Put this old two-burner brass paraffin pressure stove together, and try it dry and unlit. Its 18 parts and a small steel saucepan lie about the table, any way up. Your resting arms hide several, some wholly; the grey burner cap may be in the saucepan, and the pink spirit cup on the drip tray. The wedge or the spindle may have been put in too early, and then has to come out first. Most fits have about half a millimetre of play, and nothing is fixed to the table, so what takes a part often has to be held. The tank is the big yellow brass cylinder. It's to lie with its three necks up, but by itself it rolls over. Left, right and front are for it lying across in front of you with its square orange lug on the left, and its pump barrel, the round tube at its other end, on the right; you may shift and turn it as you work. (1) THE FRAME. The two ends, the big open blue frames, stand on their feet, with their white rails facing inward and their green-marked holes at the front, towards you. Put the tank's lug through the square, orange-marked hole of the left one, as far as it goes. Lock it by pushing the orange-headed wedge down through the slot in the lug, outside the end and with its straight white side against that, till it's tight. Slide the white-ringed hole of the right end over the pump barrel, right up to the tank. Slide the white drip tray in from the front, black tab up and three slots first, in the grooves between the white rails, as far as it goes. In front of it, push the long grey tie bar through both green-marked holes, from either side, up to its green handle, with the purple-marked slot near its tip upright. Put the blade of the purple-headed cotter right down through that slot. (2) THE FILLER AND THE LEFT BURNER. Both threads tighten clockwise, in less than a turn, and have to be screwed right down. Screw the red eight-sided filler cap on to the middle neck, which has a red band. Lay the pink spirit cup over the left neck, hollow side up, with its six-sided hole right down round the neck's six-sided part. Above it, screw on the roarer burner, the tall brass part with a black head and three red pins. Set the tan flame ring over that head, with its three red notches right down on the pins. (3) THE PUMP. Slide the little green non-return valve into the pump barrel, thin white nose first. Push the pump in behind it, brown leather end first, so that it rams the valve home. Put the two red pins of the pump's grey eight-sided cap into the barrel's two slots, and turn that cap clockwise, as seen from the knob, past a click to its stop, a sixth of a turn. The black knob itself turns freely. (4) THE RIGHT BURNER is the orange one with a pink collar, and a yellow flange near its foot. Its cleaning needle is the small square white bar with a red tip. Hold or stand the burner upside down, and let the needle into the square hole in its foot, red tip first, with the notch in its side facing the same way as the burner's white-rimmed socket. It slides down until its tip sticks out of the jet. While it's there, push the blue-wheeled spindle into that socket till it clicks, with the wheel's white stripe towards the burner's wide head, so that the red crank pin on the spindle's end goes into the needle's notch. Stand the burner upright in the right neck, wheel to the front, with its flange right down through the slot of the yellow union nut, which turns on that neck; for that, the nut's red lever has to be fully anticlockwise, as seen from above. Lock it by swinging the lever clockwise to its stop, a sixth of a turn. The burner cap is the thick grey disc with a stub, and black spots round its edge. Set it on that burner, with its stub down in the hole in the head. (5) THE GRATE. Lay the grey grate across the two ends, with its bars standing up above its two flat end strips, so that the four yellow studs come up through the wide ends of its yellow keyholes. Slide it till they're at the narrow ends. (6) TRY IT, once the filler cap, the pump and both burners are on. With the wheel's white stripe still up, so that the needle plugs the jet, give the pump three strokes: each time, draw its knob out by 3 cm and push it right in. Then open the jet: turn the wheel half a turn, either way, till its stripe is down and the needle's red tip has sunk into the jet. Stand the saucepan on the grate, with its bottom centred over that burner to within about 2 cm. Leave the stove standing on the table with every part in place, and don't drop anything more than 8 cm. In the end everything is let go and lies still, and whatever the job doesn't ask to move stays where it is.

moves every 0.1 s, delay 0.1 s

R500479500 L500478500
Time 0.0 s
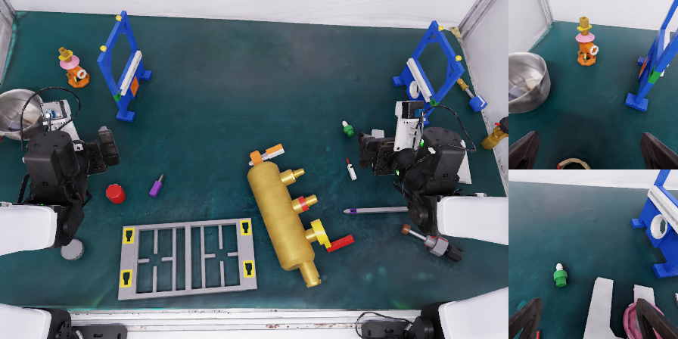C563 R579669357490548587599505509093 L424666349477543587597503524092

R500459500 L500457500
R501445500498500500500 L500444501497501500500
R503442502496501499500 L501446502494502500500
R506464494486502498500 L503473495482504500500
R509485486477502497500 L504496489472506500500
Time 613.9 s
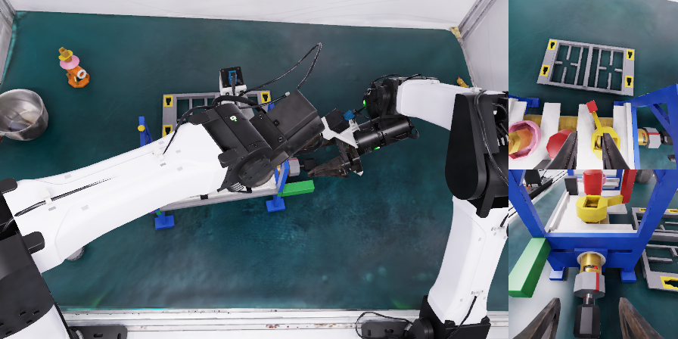C563 R536669339411539478479507598059 L501643336487574565598500520021

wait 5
L500507508500498500500
L499514516499497500500
L499519521499496500500
L500524522499496501500
L502524516
L503521513
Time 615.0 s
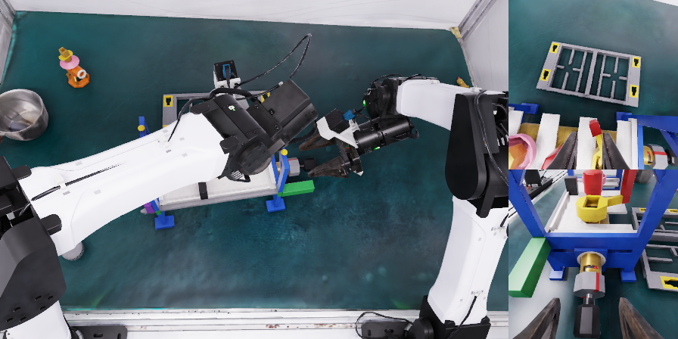C563 R536669339411539478479507598059 L500646342484574565597499525021

L502516508
L499516504498501502500
L498517499497502503500
L496518496496502505500
L495517495496502505500
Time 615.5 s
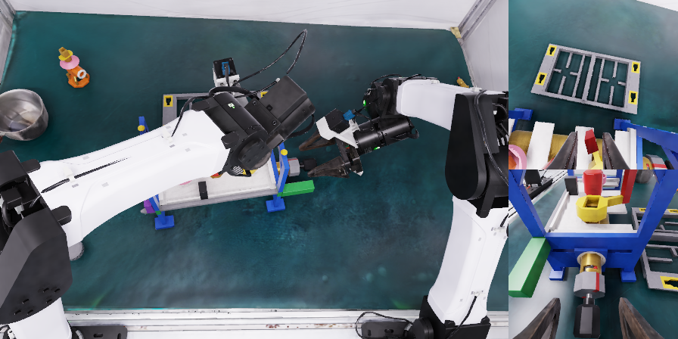C563 R536669339411539478479507598059 L499648345484573566596497526021

L495514495496501504500
L493514494496501504500
L492514493496501505500
L491514492496501505500
L490511492496501505500
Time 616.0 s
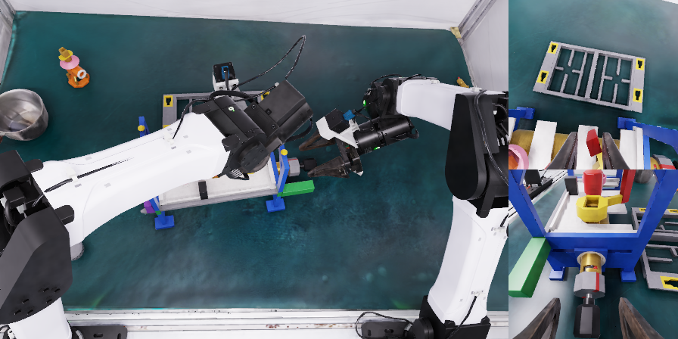C563 R536669339411539478479507598059 L499649344483574565597499526021

L490510492496501505500
L489508492496501505500
L488508491496501505500
L487508490496501505500
L487508491496500505500
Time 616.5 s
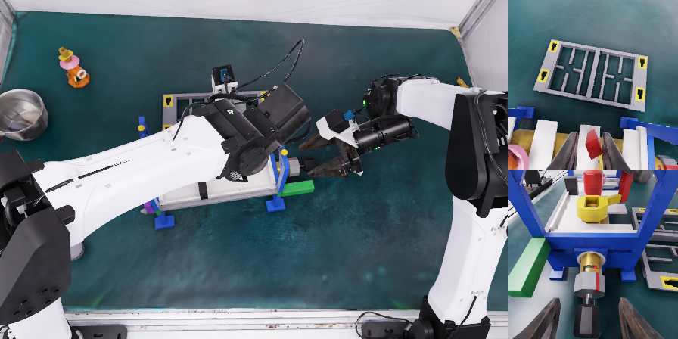C563 R536669339411539478479507598059 L498650344483574565597500526021

L487508491495500506500
L487508491495500506500
L488508491495500506500
L491507493496501505500
L495505496497501503500
L499504498498501502500
L503503500499501500500
L506497497
L509491493499501499500
L511481484
L511475476
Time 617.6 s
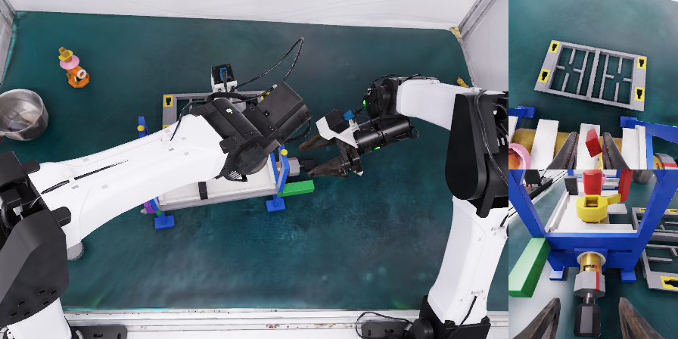C563 R536669339411539478479507598059 L498649343483574565597500526021

L508480479
L504485487
L501492495
L501495499
L503495500
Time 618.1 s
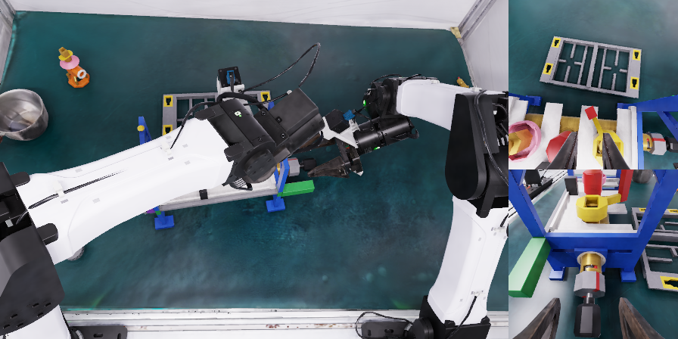C563 R536669339411539478479507598059 L500645337483575563597501524021

L503495500
L503495500
L503497500
L502497500
L502498500
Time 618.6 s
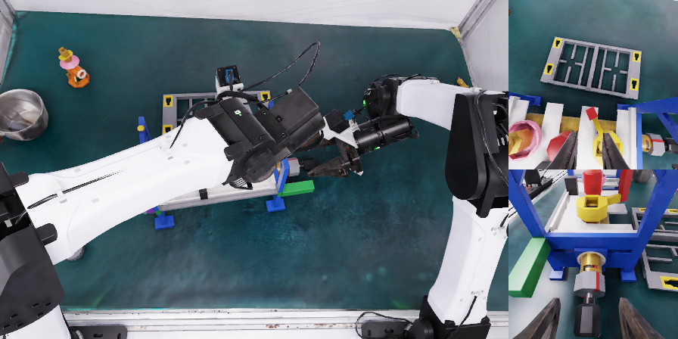C563 R536669339411539478479507598059 L500644337483575564597500526021

hold
hold
L492497513501497500512
L484495526501494500512
L478493535501492500507
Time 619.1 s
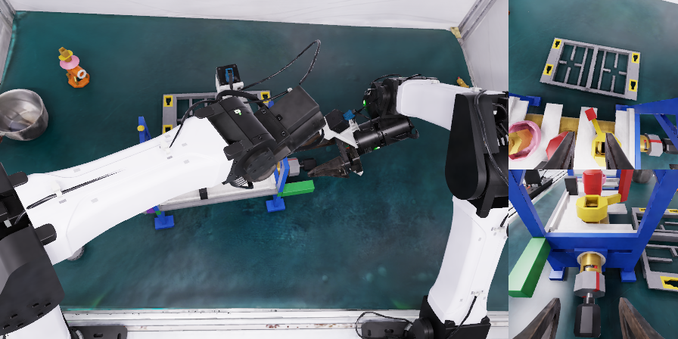C563 R536669339411539478479507598059 L500643339483575564596499527029

L480499529500493501500
L479509527498494504500
L479517527496495506500
L474519533496494506500
L478518526496495505500
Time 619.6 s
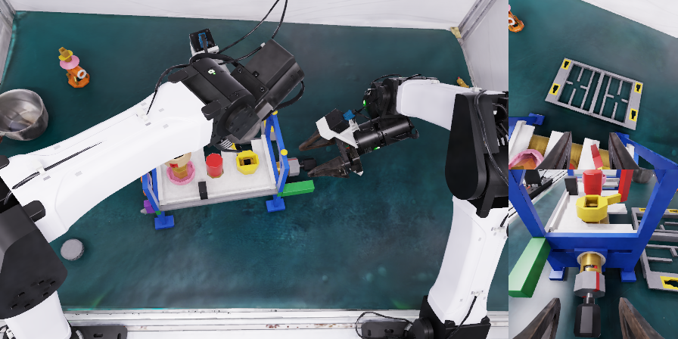C563 R536669339411539478479507598059 L492637351478572565592493538032

L477517525496495505500
L477517526497495504500
L472519531497494504500
L476520525497495504500
L476521525497496503500
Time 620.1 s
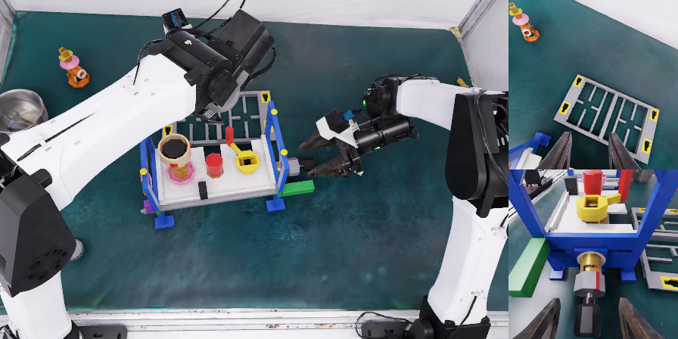C563 R536669339411539478479507598059 L481638361470572562588495548032

L477521525497496503500
L472522530498495503500
L477521525497496503500
L475524523497496503500
L475524523498496502500
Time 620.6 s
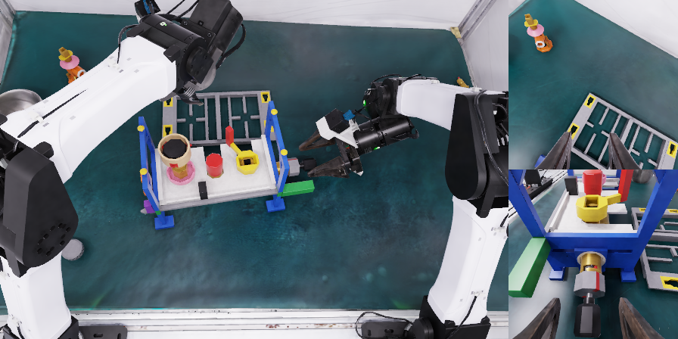C563 R536669339411539478479507598059 L469641370463572559583496556032

L469526527498494502500
L474525522498495502500
L474527521497496502500
L473527520498496502500
L468529523498495502500
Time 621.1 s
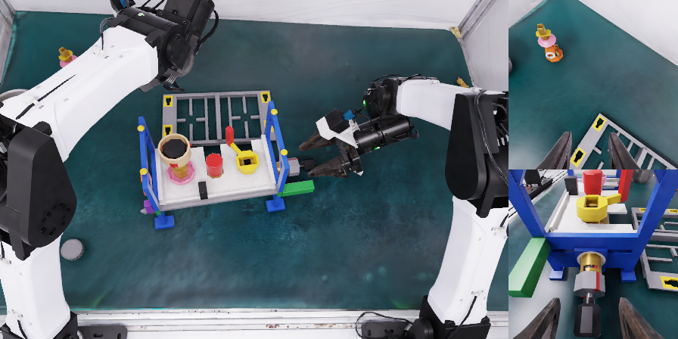C563 R536669339411539478479507598059 L458644377458571557577496563032

L473529519497496502500
L472531517497496502500
L472530517497497502500
L467532518498496502500
L471532514497496502500
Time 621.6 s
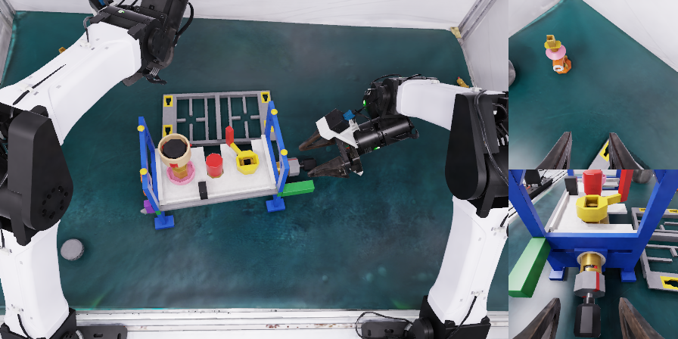C563 R536669339411539478479507598059 L446648382453570554572495569032

L470535512496496502500
L470538511496496502500
L467540511496496502500
L470539508495497502500
L473538505495498502500
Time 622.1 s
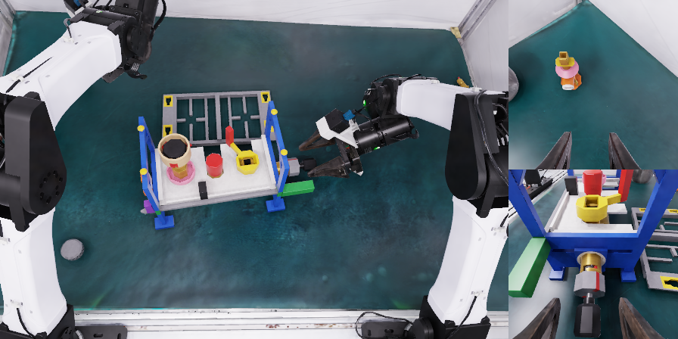C563 R536669339411539478479507598059 L433653387448569550566494575032

L479536504495499502500
L482535504496499501500
L483535503495499501500
L485534501495499501500
L488533501495500501500
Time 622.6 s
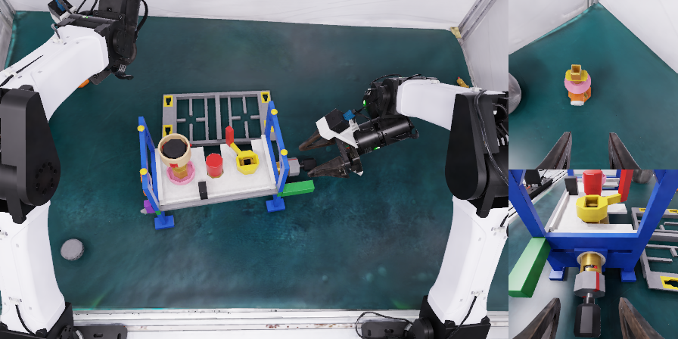C563 R536669339411539478479507598059 L425657389445568548562494578032

L490532500495500501500
L490531500494500501500
L489532499494500501500
L489532499494500501500
L491529499495500501500
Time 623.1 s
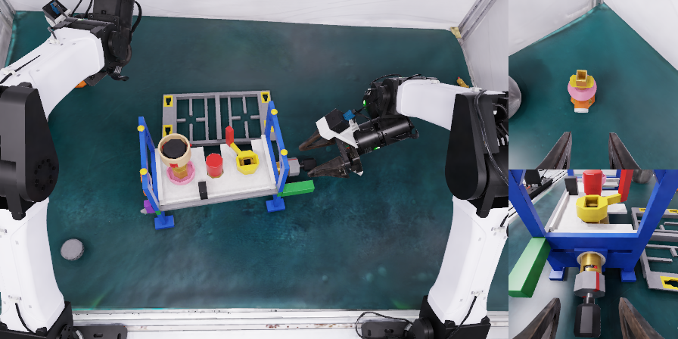C563 R536669339411539478479507598059 L422660389444568547560494580032

L494528499494501501500
L496528498494501501500
L497528498494502501500
L497527498494501501500
L497526498494501501500
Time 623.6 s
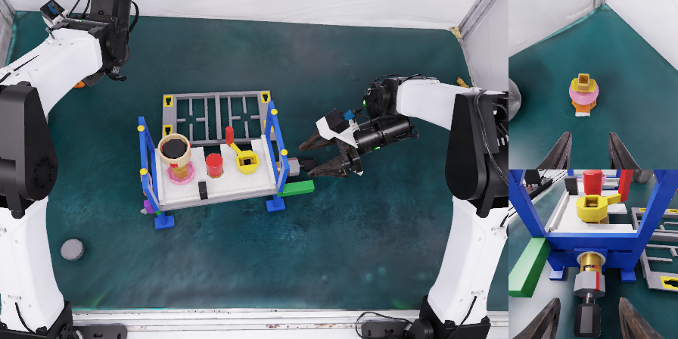C563 R536669339411539478479507598059 L421660390444568547560494580032

L497524497494501501500
L498515497496501500500
L499505499
L501498502
L502498502
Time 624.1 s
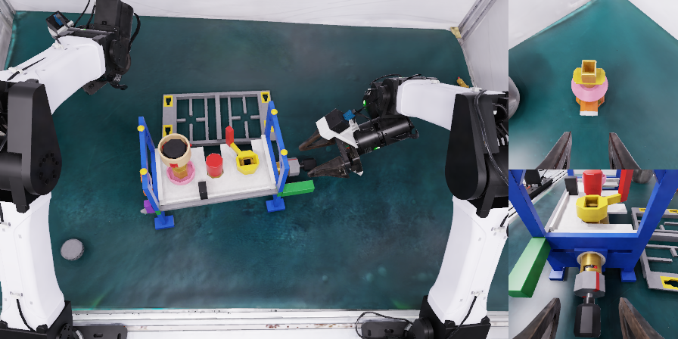C563 R536669339411539478479507598059 L420667389443570543560500580032

L502498501
L502498501
L502498501
L502498501
L501498501
L501498501
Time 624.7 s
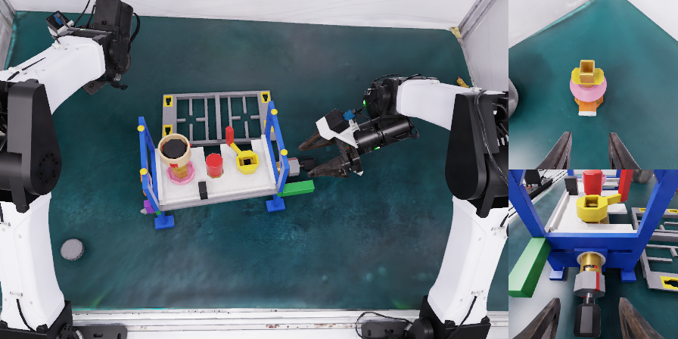C563 R536669339411539478479507598059 L420667389443570544561499579032

L501498500
L500498500
L494497502
L488497504499500500500
L485501507
L485505509
L489513507
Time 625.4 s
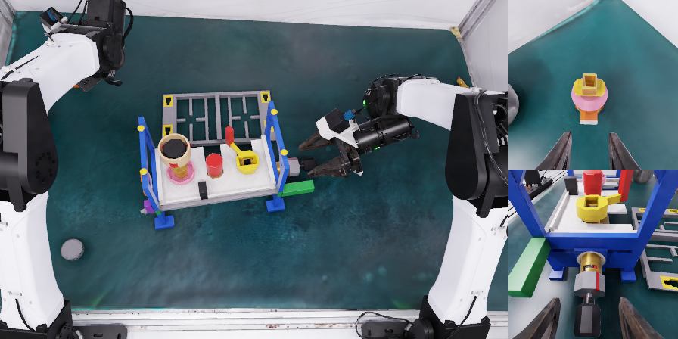C563 R536669339411539478479507598059 L417666390444570544560498580032

L494518506
L495515506
L495511507
L494508508
L495507507
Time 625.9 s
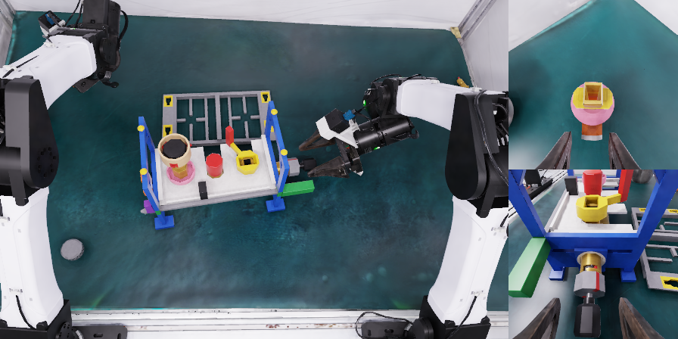C563 R536669339411539478479507598059 L414670391444571543561500580033

L496507506
L496507506
L497506505
L497505504
L498505503
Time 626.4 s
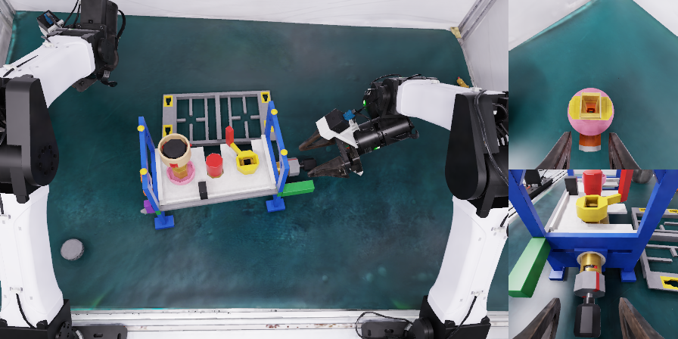C563 R536669339411539478479507598059 L413671393444571543561500579032

L499505503
L499505503
L499504502500500500494
L499502501500500500494
hold
hold
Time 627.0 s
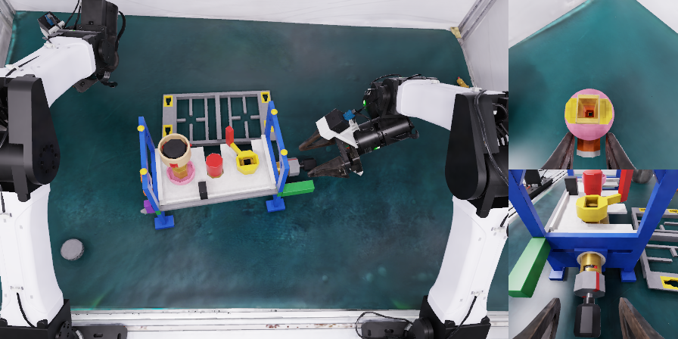C563 R536669339411539478479507598059 L413672393444571543561500579027

hold
hold
L500500500500500500489
L500500500500500500489
L500501500500500500494
hold
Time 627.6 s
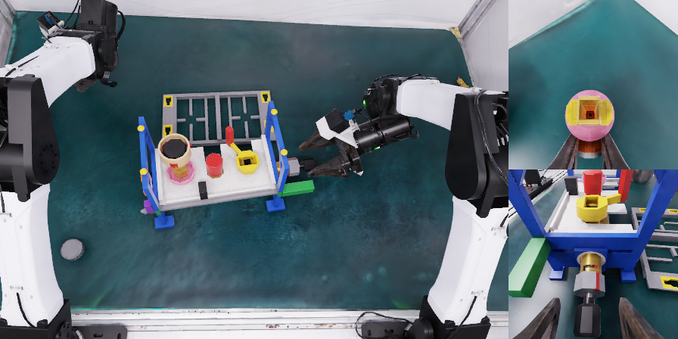C563 R536669339411539478479507598059 L413672393444570543561500579020

hold
hold
L500500500500500500480
hold
hold
hold
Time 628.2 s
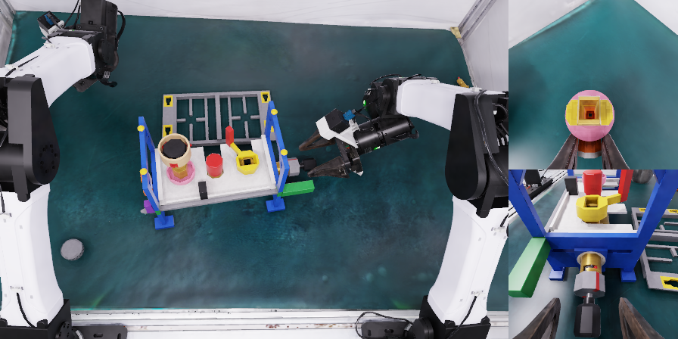C563 R536669339411539478479507598059 L413672393444570543561500579020

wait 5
L503487499500502500490
L505473499
L520456496498509499490
L533440494498514498490
L544427489498519498490
L538432492501515499490
L541429490502517498490
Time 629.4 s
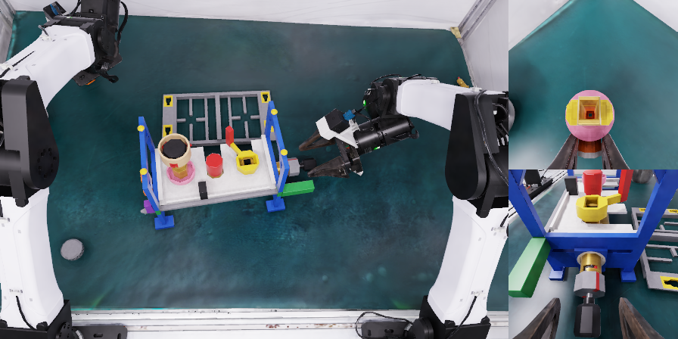C563 R536669339411539478479507598059 L420664392451575544570504571020

L542434483500519498490
L549436475498523498490
L551434469498525498490
L540445476501519499490
L540448474501519498490
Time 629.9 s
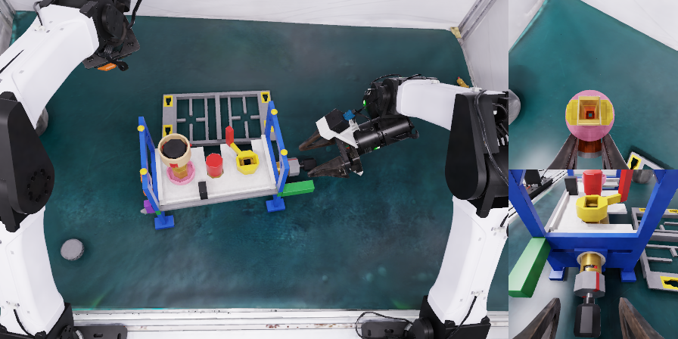C563 R536669339411539478479507598059 L437647387466578552586503551020

L535458473500519499490
L535461469499520499490
L532461469500518499490
L535462467500519498490
L536465466500520498490
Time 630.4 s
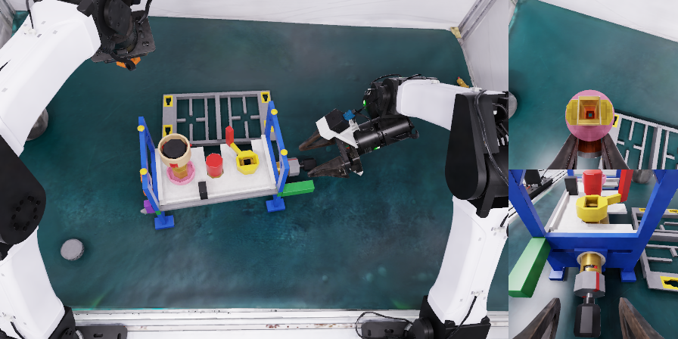C563 R536669339411539478479507598059 L450636379480580556595503530020

L531470467500519498490
L531472465500520498490
L532472463501520498490
L529474467501518498490
L530475465502520498490
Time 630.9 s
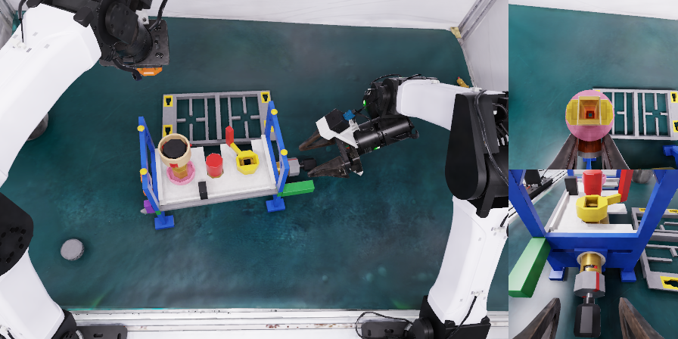C563 R536669339411539478479507598059 L462630369495583556600502507020

L531476464502521498490
L526479466502518498490
L528478465503520497490
L529479463503521496490
L524481467503518497490
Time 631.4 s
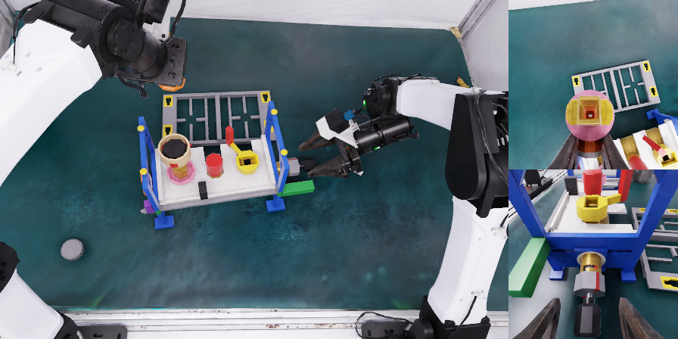C563 R536669339411539478479507598059 L473627358508584554599501484020

L527481466504520496490
L528483463504522496490
L524484468504518496490
L526483467505520495490
L528484465505522494490
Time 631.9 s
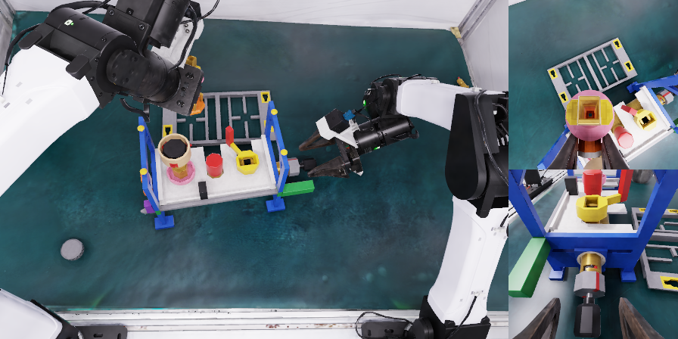C563 R536669339411539478479507598059 L482626346521585549592499461020

L522486470505518495490
L526487468505520494490
L528488467506522493490
L523488471506519493490
L525489468506520493490
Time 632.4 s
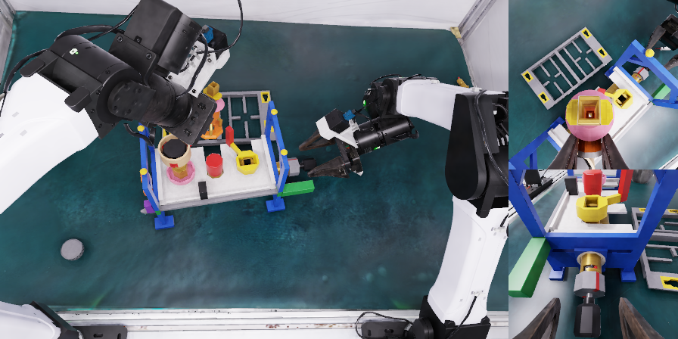C563 R536669339411539478479507598059 L490628335533585541581498441020

L527489467507522492490
L523489472507518492490
L525492469506520491490
L526494468507522490490
L522493473506519491490
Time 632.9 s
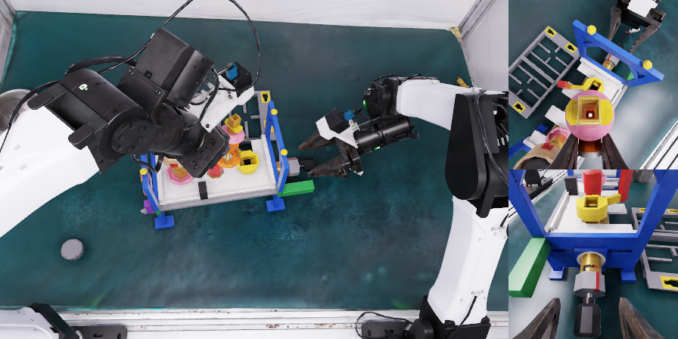C563 R536669339411539478479507598059 L497631324543584534566497425020

L525495470506521491490
L527497469507522489490
L523497472507519490490
L524500469506520489490
L525500471507521488490
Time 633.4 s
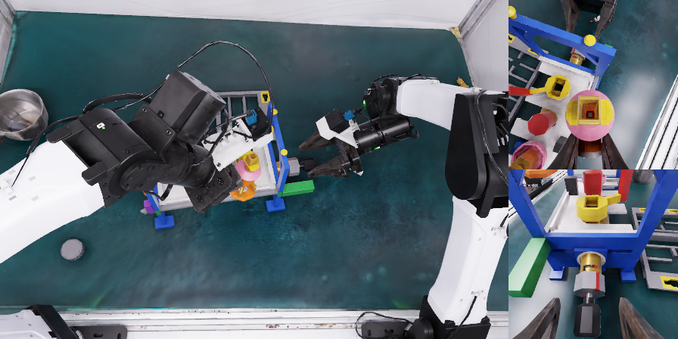C563 R536669339411539478479507598059 L503638314552582523547496412020

L523499473507519488490
L524503472506520488490
L525506473507520487490
L525510472507520487490
L524514473506519487490
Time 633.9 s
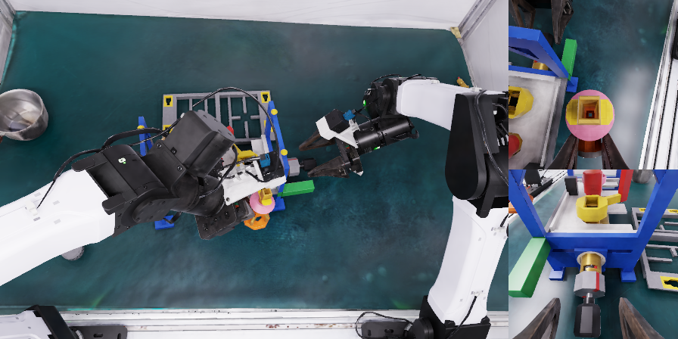C563 R536669339411539478479507598059 L509648304559580513527496404020

L524514477506518487490
L524515481506516487490
L521510485505513488490
L519510489504510489490
L517506492503508489490
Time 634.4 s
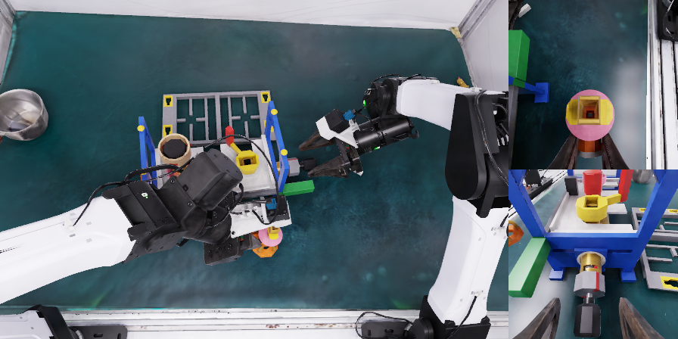C563 R536669339411539478479507598059 L513661297564577505511497401020

L515506493503507490490
L513505493502506491490
L512501493502506492490
L512498493502506492490
L511498492502506492490
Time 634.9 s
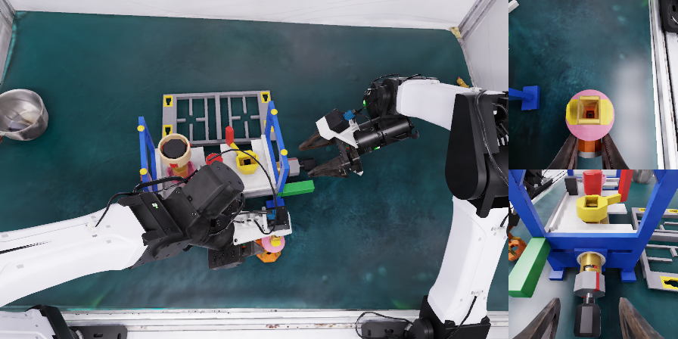C563 R536669339411539478479507598059 L514667297566575504507499400020

L510499492501505493490
L509499491501505493490
L509499492500505493490
L509496492500505493490
L509494492500504494490
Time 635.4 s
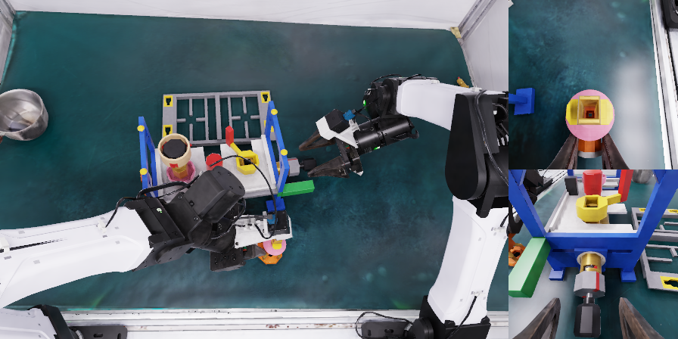C563 R536669339411539478479507598059 L515671296567574504506500400020

L508491492501504494490
L507491492500504494490
L506491493500504494490
L506492493500503494490
L505492494500503495490
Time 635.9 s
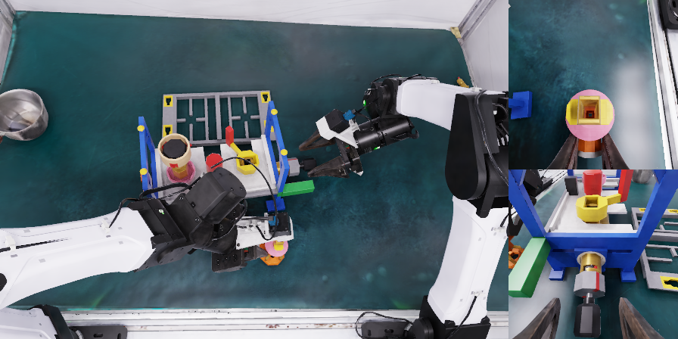C563 R536669339411539478479507598059 L516671296568573503504500400020

L504492495500502496490
L503492498501501497490
L502493500
L501495500
hold
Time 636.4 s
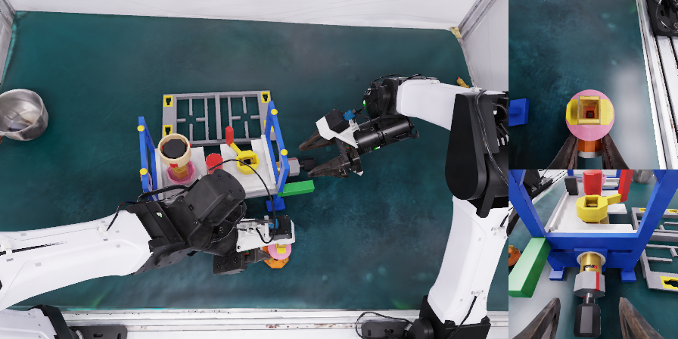C563 R536669339411539478479507598059 L518669294571571501502500400020

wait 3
L499505500499500500490
L498508500498501500490
L498510500497502500490
L499510500497502500490
L499512501497501501490
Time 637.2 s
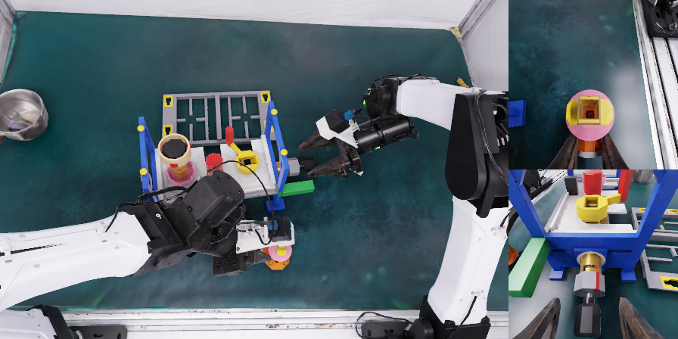C563 R536669339411539478479507598059 L518669293572570500500499400020

L497514502
L496514503
L496514503
L497512503
L498510503
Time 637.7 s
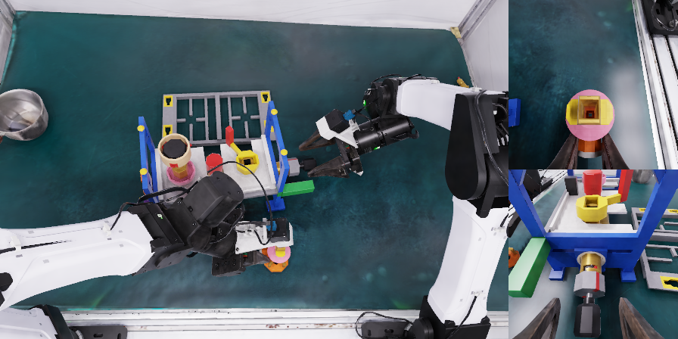C563 R536669339411539478479507598059 L517671293572570498500497400020

L498508502
L498508502
L497508502
L497509502
L497508502
